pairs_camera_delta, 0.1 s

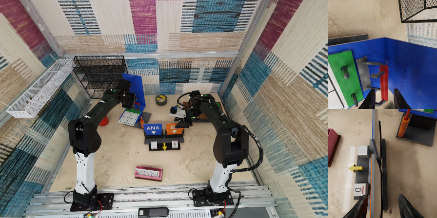R 75 87 752, -66 51 55, -3 -75 66, 47. L -208 -44 875, 17 12 98, 23 -97 8, 28. Camera 784, -1 -65 -76

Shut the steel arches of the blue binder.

R: position x=-5 y=-6 z=-20 rotation rx=+0.9 ry=-2.3 rz=+1.2 grip=+1 | L: position x=+0 y=+2 z=+1 rotation rx=-0.4 ry=+0.0 rz=+0.1 grip=+1
